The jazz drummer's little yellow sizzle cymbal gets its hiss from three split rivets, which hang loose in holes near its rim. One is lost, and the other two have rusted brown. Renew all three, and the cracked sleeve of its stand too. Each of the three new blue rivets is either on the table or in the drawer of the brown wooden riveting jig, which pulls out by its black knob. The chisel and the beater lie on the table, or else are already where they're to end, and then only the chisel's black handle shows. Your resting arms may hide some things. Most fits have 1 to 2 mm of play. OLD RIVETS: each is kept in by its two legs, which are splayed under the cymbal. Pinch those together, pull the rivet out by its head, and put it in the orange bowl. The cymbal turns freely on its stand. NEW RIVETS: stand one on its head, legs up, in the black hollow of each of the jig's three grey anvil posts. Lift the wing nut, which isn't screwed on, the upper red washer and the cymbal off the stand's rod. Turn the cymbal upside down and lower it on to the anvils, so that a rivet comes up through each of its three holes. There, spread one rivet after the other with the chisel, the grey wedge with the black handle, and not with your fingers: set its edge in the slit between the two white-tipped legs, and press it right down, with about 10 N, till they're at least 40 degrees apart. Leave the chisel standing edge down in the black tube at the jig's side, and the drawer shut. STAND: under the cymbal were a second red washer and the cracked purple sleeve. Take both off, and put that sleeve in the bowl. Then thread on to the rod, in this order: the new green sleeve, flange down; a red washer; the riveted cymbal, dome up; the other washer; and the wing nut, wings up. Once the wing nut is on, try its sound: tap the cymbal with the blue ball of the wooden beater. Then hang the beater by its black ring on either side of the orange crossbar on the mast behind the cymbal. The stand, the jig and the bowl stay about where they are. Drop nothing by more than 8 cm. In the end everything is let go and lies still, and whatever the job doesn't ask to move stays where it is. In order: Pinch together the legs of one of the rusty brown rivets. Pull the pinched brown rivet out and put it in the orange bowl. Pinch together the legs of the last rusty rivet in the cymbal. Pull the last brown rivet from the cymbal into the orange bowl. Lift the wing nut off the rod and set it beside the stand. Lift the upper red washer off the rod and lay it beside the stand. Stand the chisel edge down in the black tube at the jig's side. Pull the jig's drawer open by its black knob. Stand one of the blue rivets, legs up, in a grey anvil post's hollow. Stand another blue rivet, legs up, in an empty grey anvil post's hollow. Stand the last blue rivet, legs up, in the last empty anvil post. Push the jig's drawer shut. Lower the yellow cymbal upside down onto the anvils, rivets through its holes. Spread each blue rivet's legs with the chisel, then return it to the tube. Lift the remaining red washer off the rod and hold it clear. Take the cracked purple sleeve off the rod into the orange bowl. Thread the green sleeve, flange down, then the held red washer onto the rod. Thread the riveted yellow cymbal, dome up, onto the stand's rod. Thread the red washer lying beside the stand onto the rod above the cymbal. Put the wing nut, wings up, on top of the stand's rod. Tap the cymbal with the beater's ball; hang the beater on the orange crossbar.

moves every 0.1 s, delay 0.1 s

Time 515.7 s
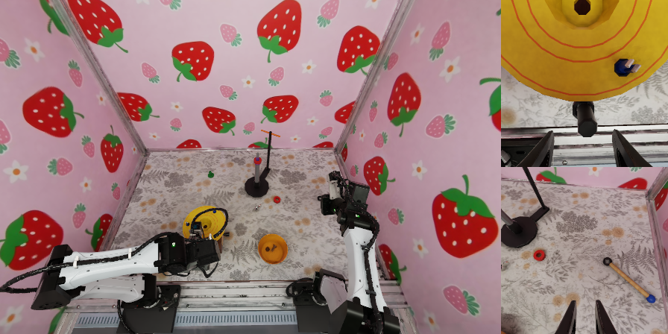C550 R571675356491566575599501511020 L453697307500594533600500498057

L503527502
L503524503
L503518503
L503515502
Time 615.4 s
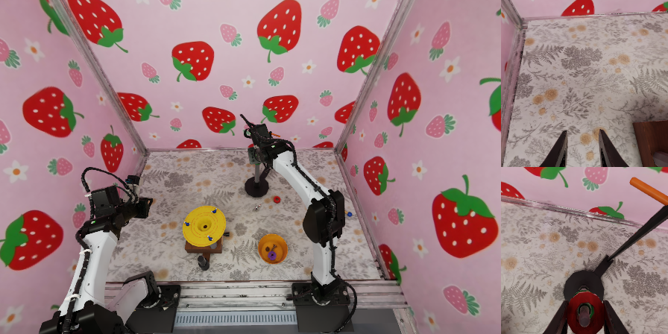C550 R506665403487573567598499521034 L398676355506567574600500492031

R500485500505500503500
R500488500505499503500
R500491499504499502500
R501493499504499502500
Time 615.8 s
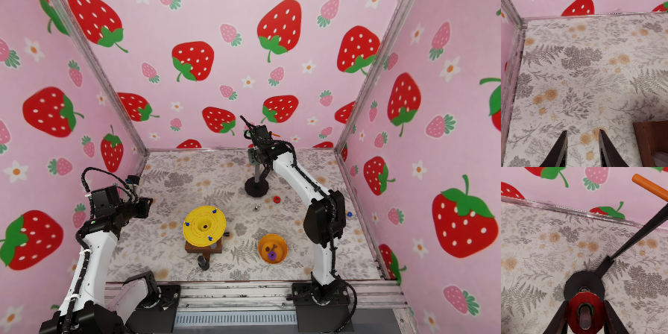C550 R506666403486573567598500521034 L398676355506567574600500492031

R500491500504500502500
R500486500504500502500
R500481500505500502500
R500481500505499502500
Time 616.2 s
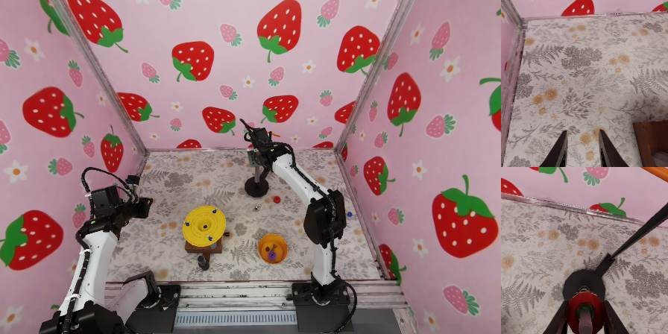C550 R506668403486573567598499521034 L398676355506567574600500492031

R501481500505499502500
R501481500504500502500
R501482500504500502500
R501482500504500502500
R501484500504500502500
R500489500
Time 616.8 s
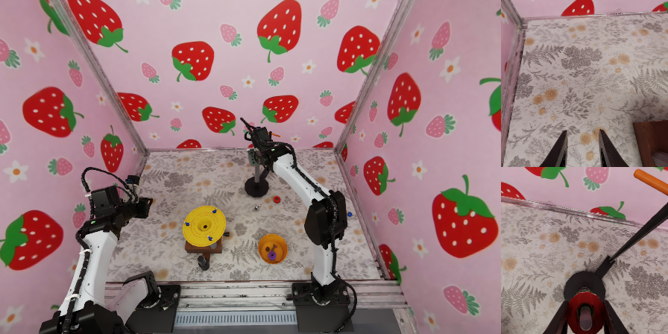C550 R506665403485571569598500521034 L398676355506567574600500492031

R500496501
R500502501
R500504501
R500503501
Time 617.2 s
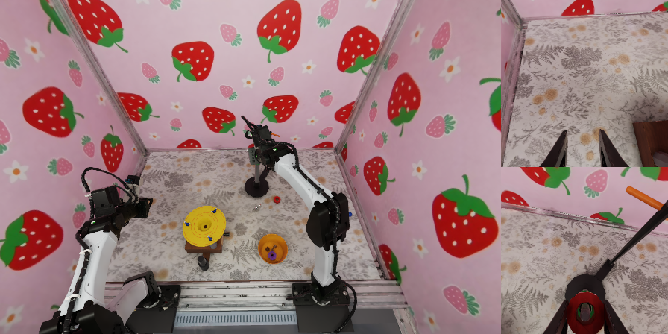C550 R506663403484569570598501521034 L398676355506567574600500492031

R500504501
R500504501
R500503501
R500503501
R500503501
R500503500
R500504500
R500504500
R500505500
R501505500
R501506500
R500507500
R500508500
R501510500
R500513501500500500500
R499516502501500500500
R500517502
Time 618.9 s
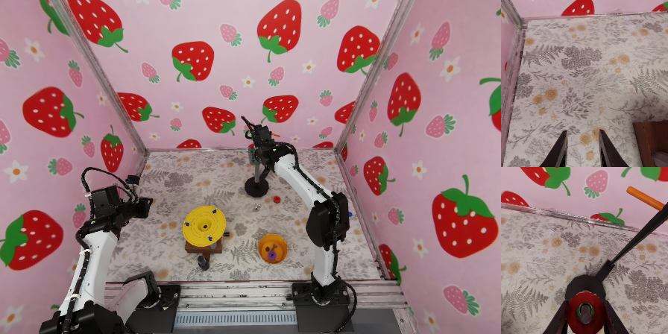C550 R506665403484570570598501521034 L398676355506567574600500492031

R500514502
R500509502
R500507502
R500507501
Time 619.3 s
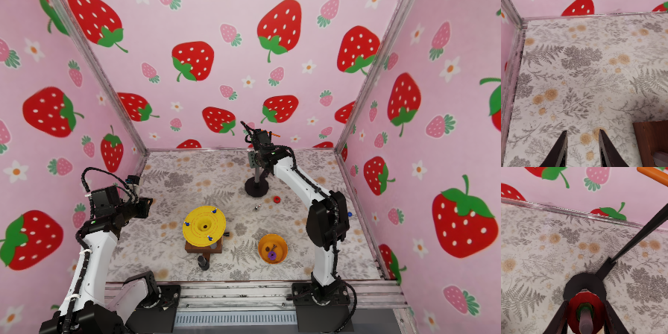C550 R506669403485570569598500521034 L398676355506567574600500492031

R501507500501500501500
R501507500
R501503500
R501502499
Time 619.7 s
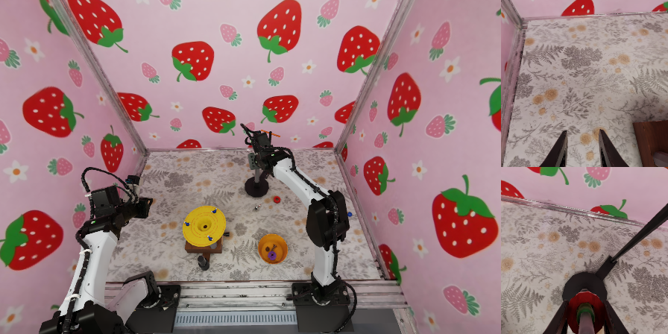C550 R506672403485571569598500521034 L398676355506567574600500492031

hold
hold
R501500499501500501519
R501500499501500501519
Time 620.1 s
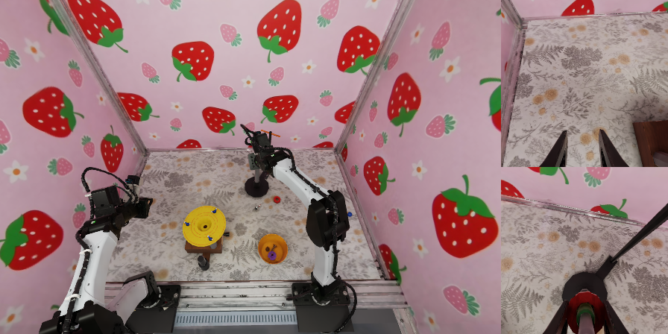C550 R506672403485571569598500521037 L398676355506567574600500492031

R501499499501500501512
R501496499
R501495499
R501494499
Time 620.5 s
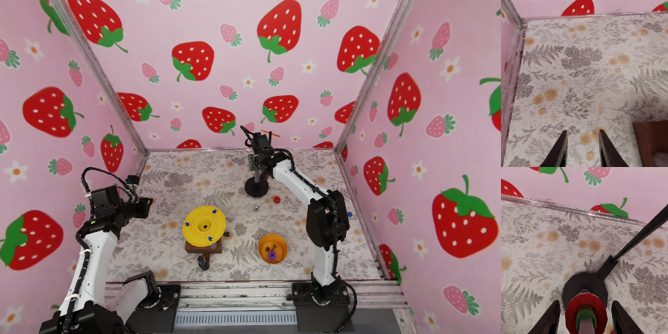C550 R506673403485570569598500521052 L398676355506567574600500492031

R501494498
R500495498
R500498498
hold
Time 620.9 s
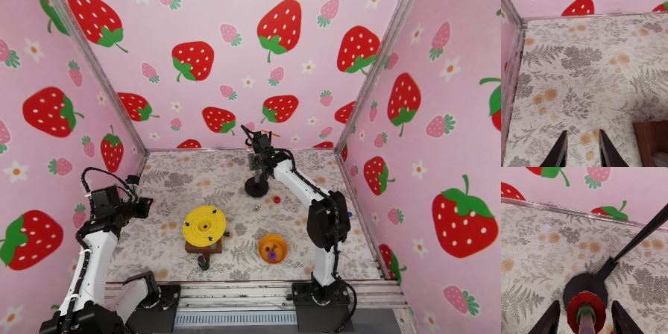C550 R506671403484569570598501521052 L398676355506567574600500492031

R500502499
R500502500
R500502500
R500502500
R500502500
R500502500
R501502500
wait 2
R501490492
R503477484
R500476474498499505500
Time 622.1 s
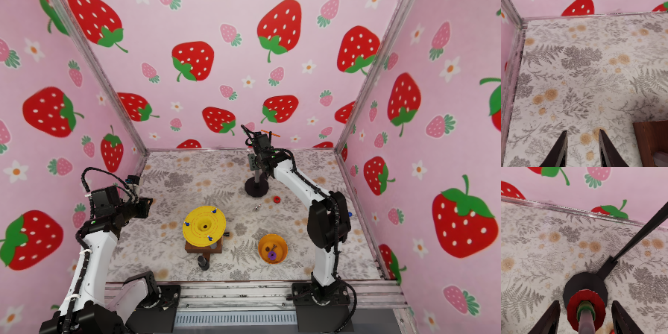C550 R507672402484570569598500521052 L398676355506567574600500492031

R495474467497499511500
R487486462495498519500
R482506459491497522500
R478521459488496525500
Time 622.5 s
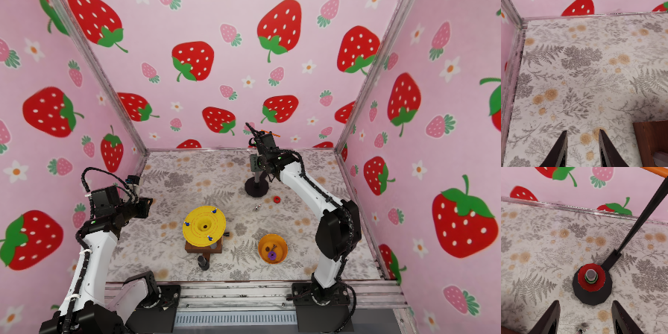C550 R507665393477570567597510523052 L398676355506567574600500492031

R474521463489496527500
R471515464490497529495
R470507465492497530495
R469502466493497531492
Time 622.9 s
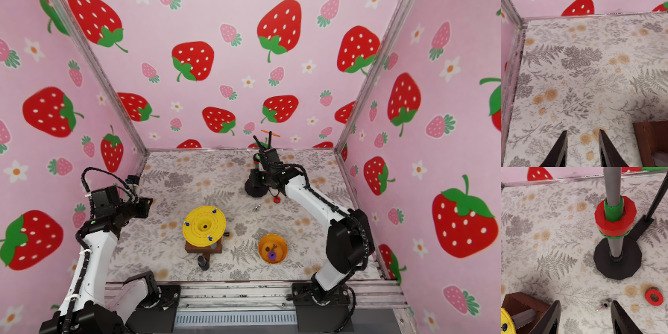C550 R503676379461573555592533522049 L398676355506567574600500492031

R469502467493497531494
R470503467493497531494
R470504467493497531500
R471503467493496532495
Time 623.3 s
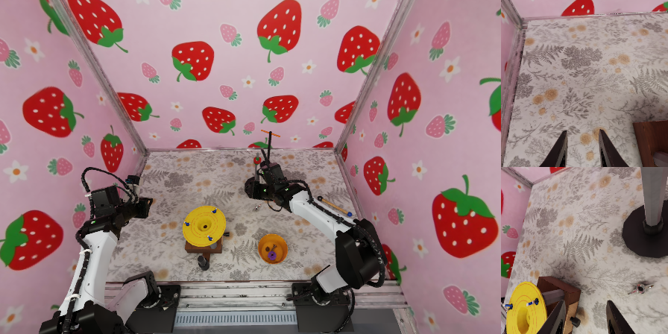C550 R496683365440565546578560517040 L398676355506567574600500492031

R471500467493496532500
R471498468494496532495
R470496468494496532500
R471495468494497532495
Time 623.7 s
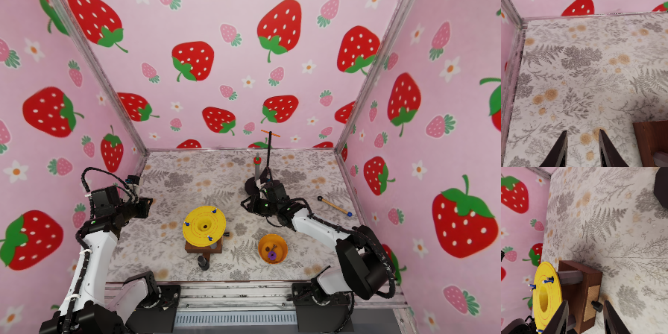C550 R490691353424553538560579511034 L398676355506567574600500492031

R473493469494497532500
R479487481498498526500
R481487485498498524500
R482489487498499521500
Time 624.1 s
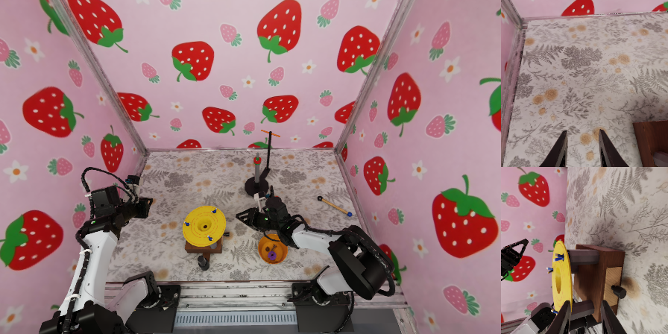C550 R486693344414538533542590505031 L398676355506567574600500492031

R484495483497498519500
R487496484498498516500
R490492489499499515500
R491490491500499514500
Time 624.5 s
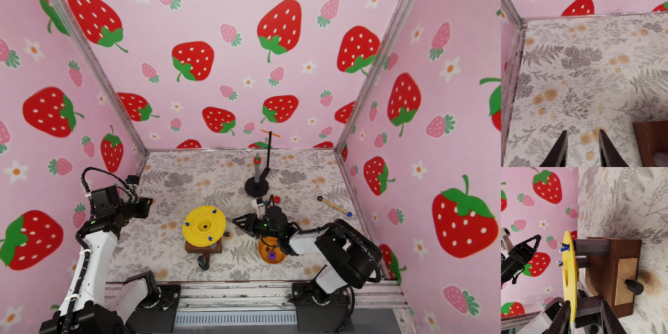C550 R482695339409528530529596501031 L398676355506567574600500492031

R492492492500499512500
R493494492500500510500
R494496491499500509500
R495497491499500509500
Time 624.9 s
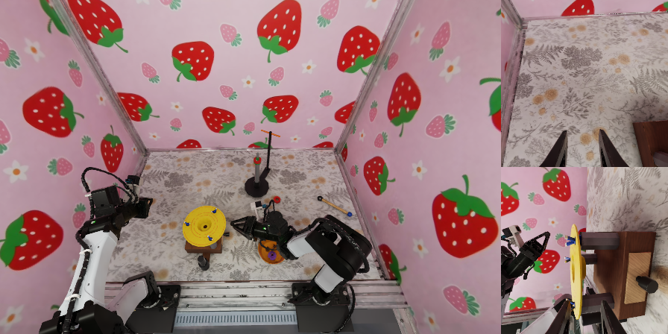C550 R480694336406519528520598500031 L398676355506567574600500492031

R496498493499500508500
R497497496500501506500
R498495498501501505500
R499495500501501504500
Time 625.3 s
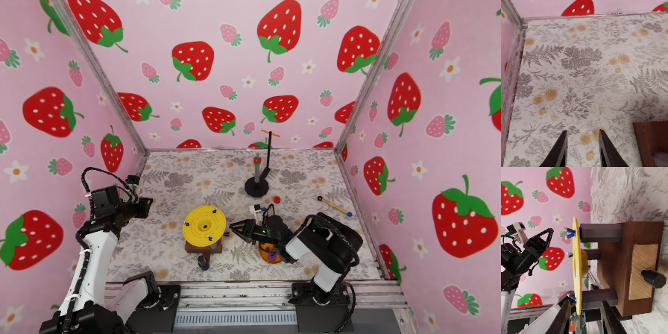C550 R479695334405515528516599498031 L398676355506567574600500492031

hold
hold
R500502499
hold
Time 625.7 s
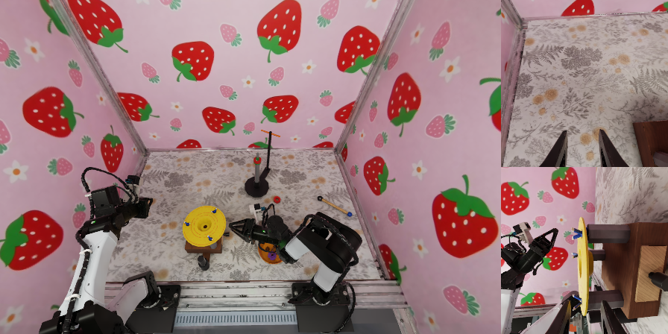C550 R479694334405513528513599499031 L398676355506567574600500492031

hold
hold
hold
hold
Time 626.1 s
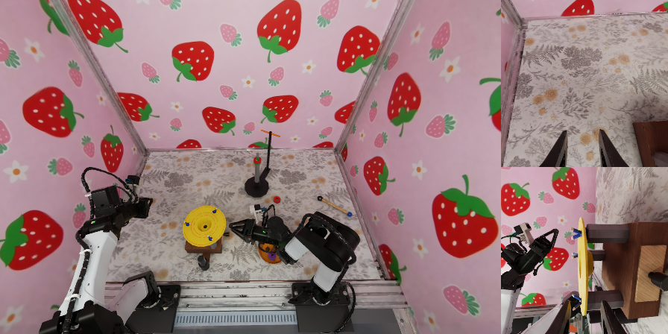C550 R479693334405512529512599499031 L398676355506567574600500492031

hold
hold
R492502503
R486503505500501499500
R482502508
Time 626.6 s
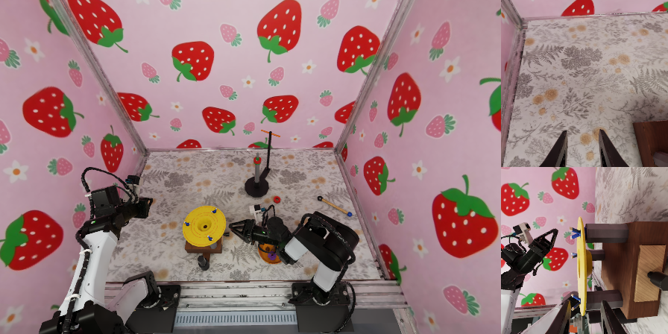C550 R478695334405513528513599498031 L398676355506567574600500492031

R482497510
R485496510
R487498508
R490498506
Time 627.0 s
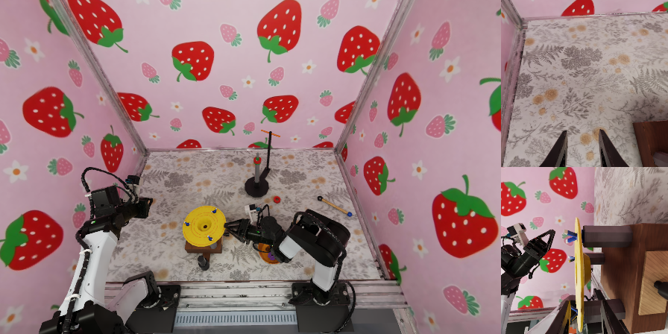C550 R473695335405513529514599499031 L398676355506567574600500492031

R490498506
R490497505
R488498505
R490499505
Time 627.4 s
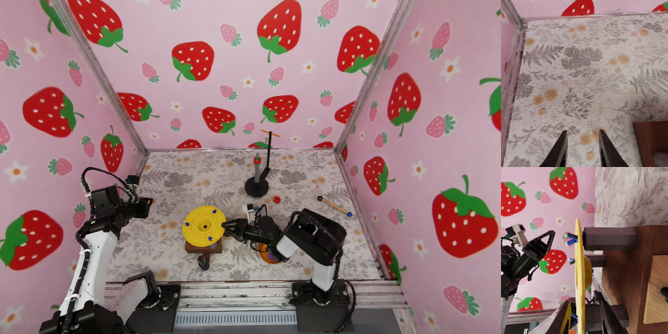C550 R470695336405513529513599499031 L398676355506567574600500492031

R493499505
R495499505
R496499504
R496499504
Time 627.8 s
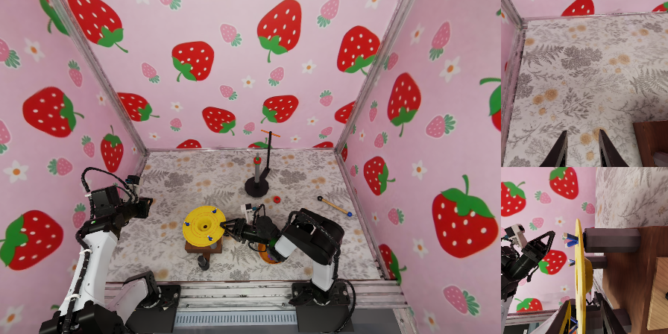C550 R470696336405513529513599499031 L398676355506567574600500492031

R496498503500500500495
R496498503500500500495
R497499503500500500495
R499501501499500500495
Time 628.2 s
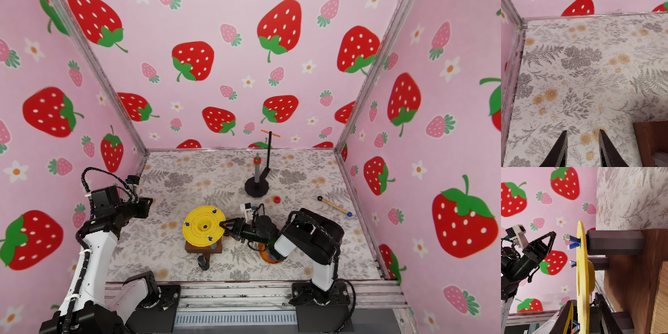C550 R469695337405512530512599500026 L398676355506567574600500492031

R500502501499500500495
R500501500499500500495
R500500500500500500495
R500499500500500500495
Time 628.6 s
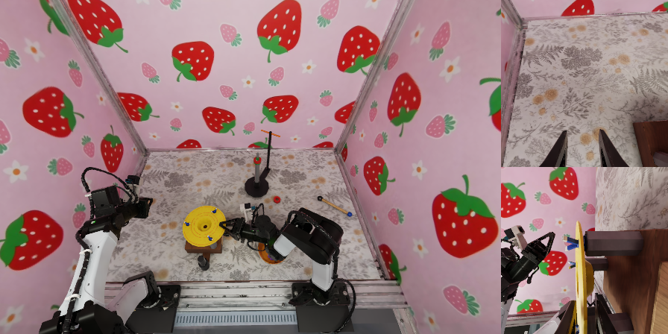C550 R469695337405513529513599499019 L398676355506567574600500492031

R500499500500500500495
R500499500500500500495
R500498500501500501495
R500498500501500501495
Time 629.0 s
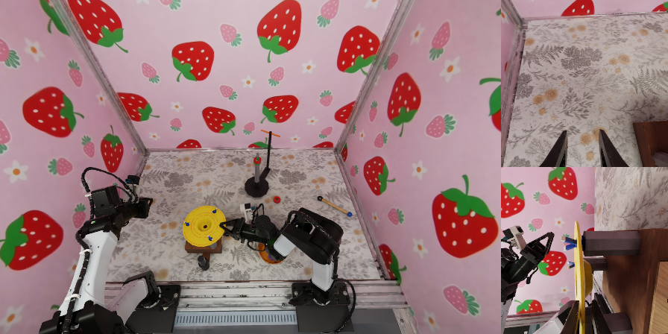C550 R469696337405513529513599499012 L398676355506567574600500492031

R500499500501500500495
R501500500500500500495
R501501500500500499495
hold
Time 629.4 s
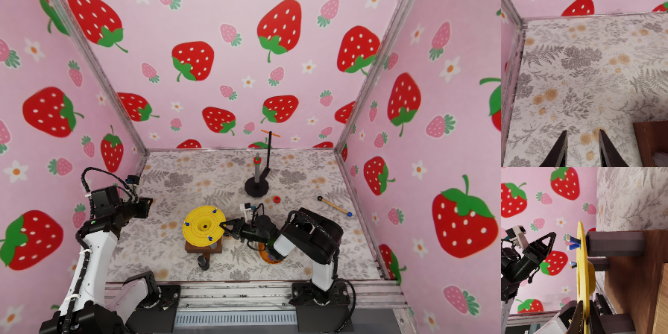C550 R468695337405512529512599499006 L398676355506567574600500492031

hold
R501501500500500499508
hold
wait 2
R501498499498500497490
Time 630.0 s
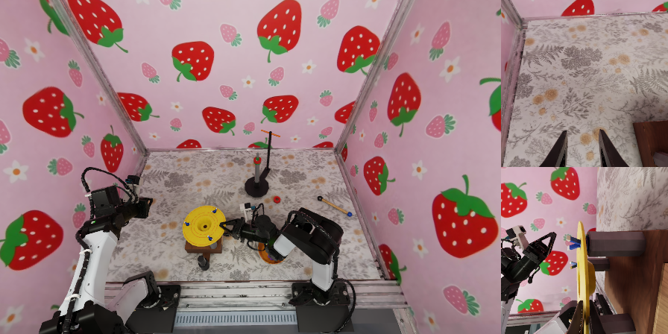C550 R468695337405512529512599499006 L398676355506567574600500492031

R502496499496500495495
R502487499496500495496
R501479499498500497496
R499467500501499501496
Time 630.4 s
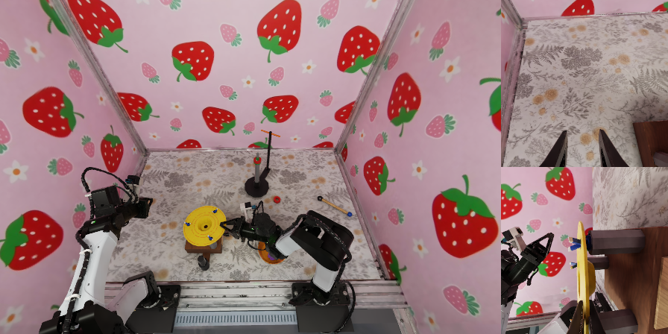C550 R469693336406518529517598496006 L398676355506567574600500492031

R498456501505499506496
R498461502506499507496
R496466503507500508496
R495471503506499508496
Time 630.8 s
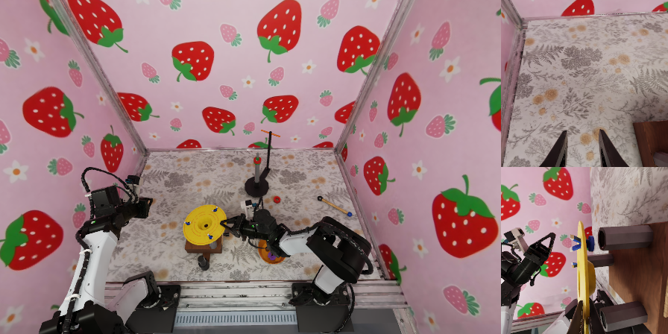C550 R470689336407521529520598493005 L398676355506567574600500492031

R495473503506499508496
R495470504507500509496
R494468504508499510496
R494469504508500509496
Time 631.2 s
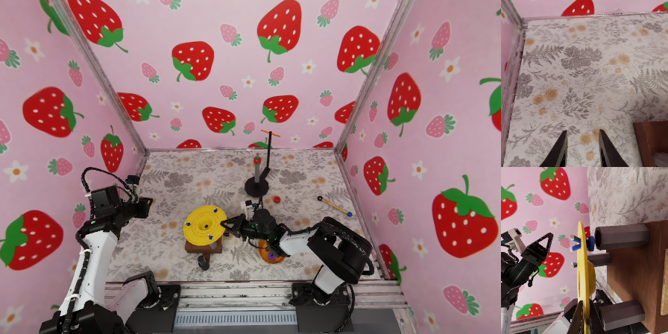C550 R470689336407522529521598493005 L398676355506567574600500492031

R495472504507500509496
R497478502506500507496
R499486501504500505496
R499493500502500503496
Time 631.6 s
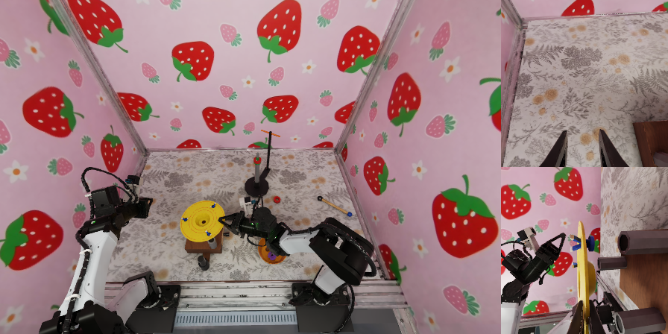C550 R469683337406515530515599497005 L398676355506567574600500492031

R500498500
hold
R500503500
R500505499
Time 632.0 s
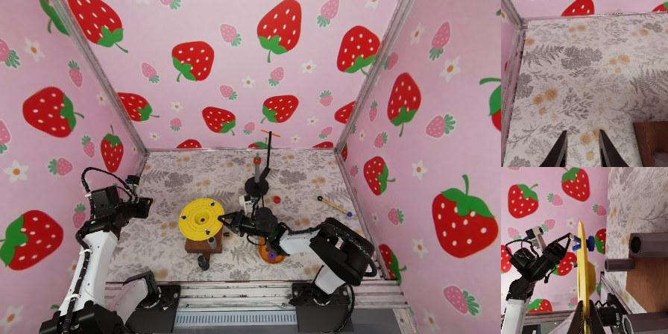C550 R468681337405511530512599500005 L398676355506567574600500492031

R500505499
R501505500
R501505500
R500505500
R500505499
R500505499
R501505500
R501493501501500497496
R502482503503500495496
R504477505509500491496
R504470507516500488496
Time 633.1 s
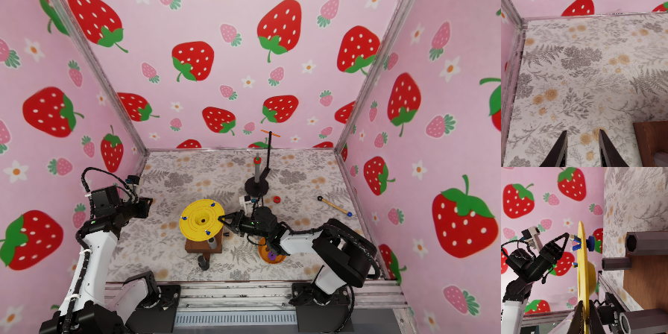C550 R469680337406515530515599500005 L398676355506567574600500492031

R505476509520500484496
R507487509520501480496
R508494509520501478496
R509494509521502477496
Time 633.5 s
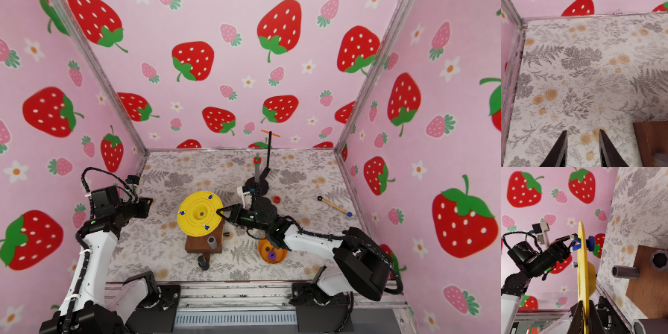C550 R469670339407520532527594520005 L398676355506567574600500492031

R509491509522502477496
R509487509523501478496
R510484509524501479496
R510484508523501479496
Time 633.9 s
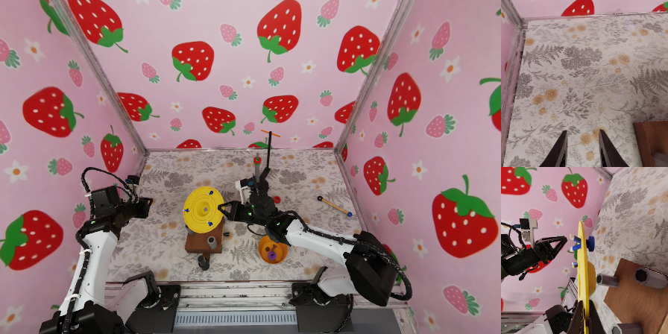C550 R470667342413530538544581538005 L398676355506567574600500492031

R511484507523501478496
R510483506524501478496
R510482506524500479496
R511481506524500479496
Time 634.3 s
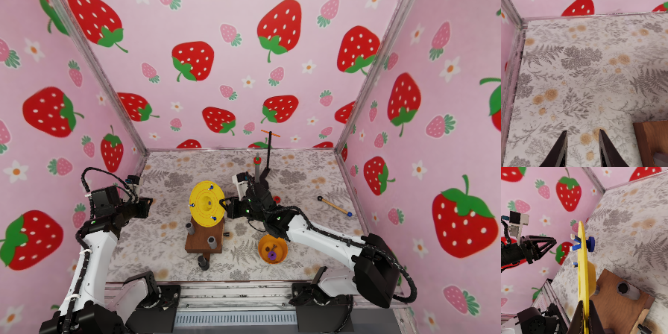C550 R472663345419537545558562553005 L398676355506567574600500492031

R511480507524500479496
R511479507524501479496
R511478507524501479496
R512479508524501479496
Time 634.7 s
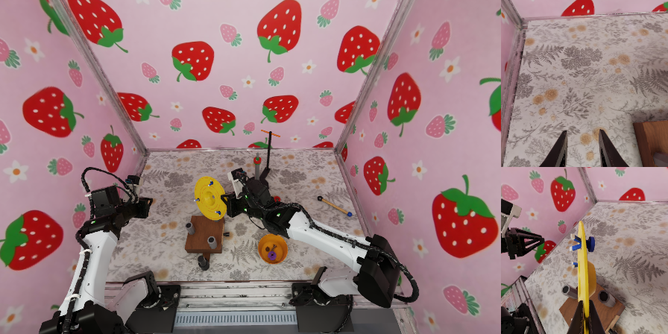C550 R474658348426541554567538564005 L398676355506567574600500492031

R513479509524501479496
R513480509524501479496
R513480509524501479496
R512479509524501479496
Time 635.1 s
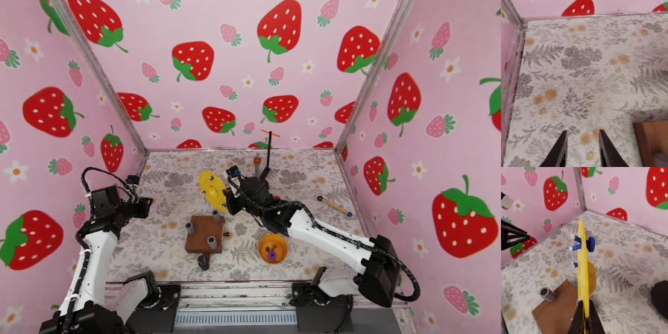C550 R476653351433541562571510569005 L398676355506567574600500492031

R512479510524501479496
R512478510524501479496
R512479511524502479496
R512480511524502479496
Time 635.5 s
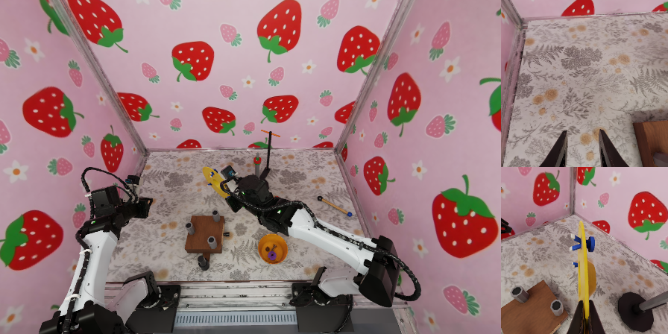C550 R478648354440538571570482569005 L398676355506567574600500492031

R513479512524502479496
R514478514524502480496
R514474515525502481496
R514472516526502482496
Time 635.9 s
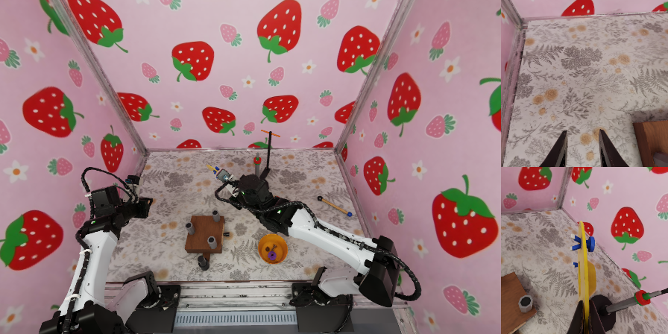C550 R481646357447535577563455563005 L398676355506567574600500492031

R514472516526502482496
R516474517526502482496
R519477519526503482496
R520481518525503481496
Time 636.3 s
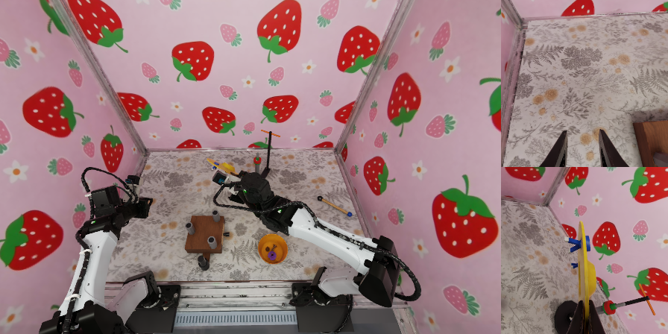C550 R483641360450526583554434553005 L398676355506567574600500492031

R521483518525502481496
R521481517525502482496
R523480517526501482496
R522479516526500483496
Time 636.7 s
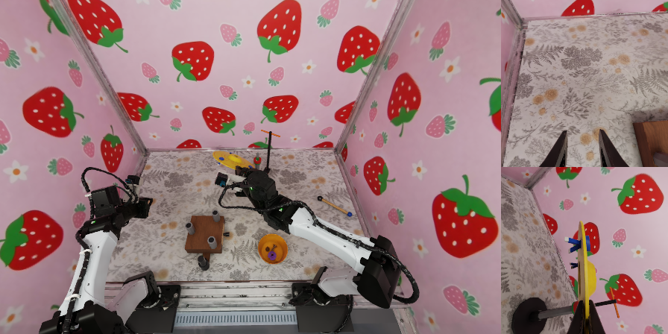C550 R488640367456518588539416537005 L398676355506567574600500492031

R523479517526500483496
R523480518527499483496
R525484520527499483496
R527488523527498483496
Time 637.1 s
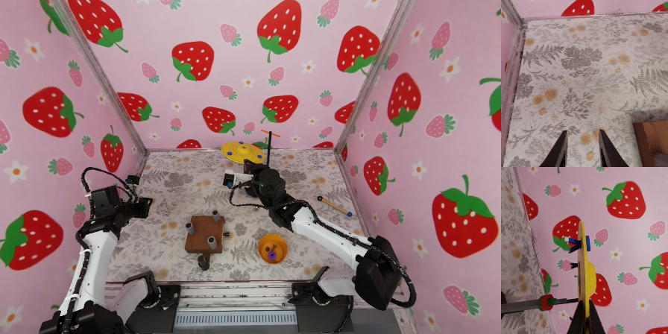C550 R497639375459505591520403515005 L398676355506567574600500492031

R527496524524498484496
R524503524521497486496
R519508521518496488496
R510505512513496491496
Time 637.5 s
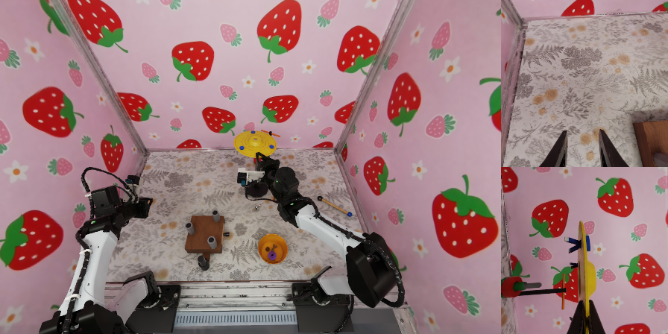C550 R506641383460496592508400499005 L398676355506567574600500492031

R503506504510496495496
R499506499508496498496
R499510499506497499496
R499514500504498499496
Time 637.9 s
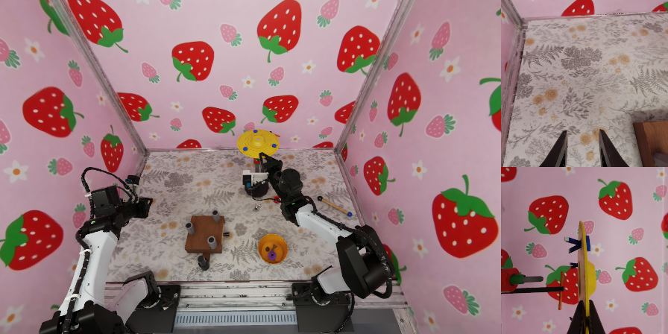C550 R508645386457491590502400491005 L398676355506567574600500492031

R502512501503500500496
R503508501503501500496
R504505501503501500496
R504505500
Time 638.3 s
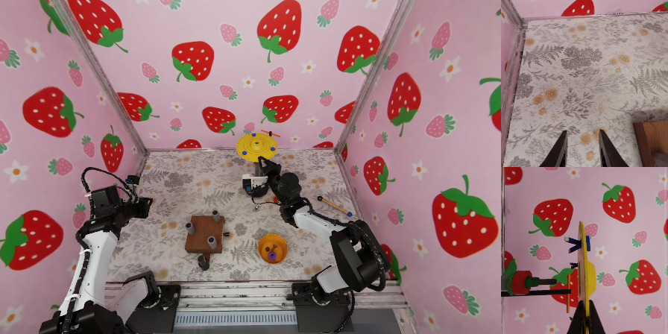C550 R508650386456491589502400491005 L398676355506567574600500492031

R504507500
R503510500
R503508501
R503505501
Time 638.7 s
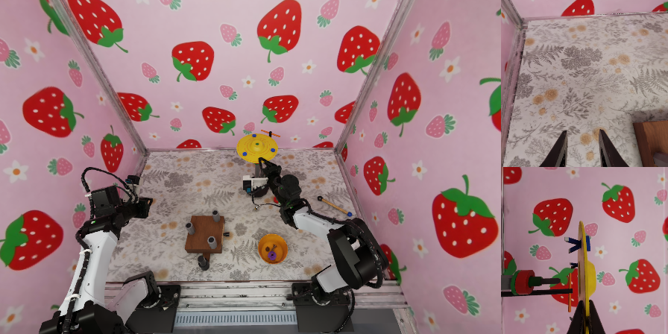C550 R508652386456490589502401490005 L398676355506567574600500492031

R503501501
R503501500
R503502500
R502503500
